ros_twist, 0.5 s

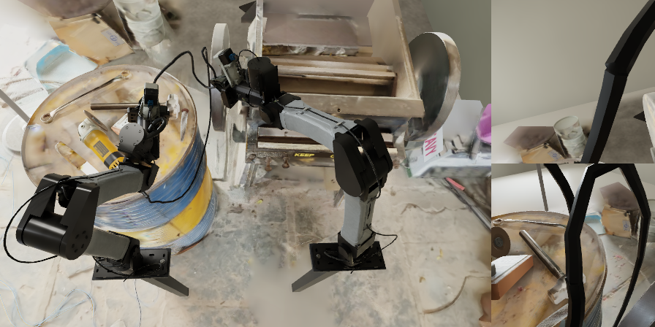R 456 64 254, 58 78 -25, 80 -60 -2, 5. L 403 236 284, 97 4 23, 11 -95 -31, 5. Camera -157 6 880, 48 -3 -88, -4 -100 2

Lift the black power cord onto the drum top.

right_twist: {linear: {x: -0.002, y: -0.024, z: -0.070}, angular: {x: -0.03, y: 0.02, z: -0.01}}
right_gripper: {position: 0.000}
left_twist: {linear: {x: -0.044, y: -0.056, z: -0.063}, angular: {x: -0.21, y: 0.14, z: 0.02}}
left_gripper: {position: 0.000}
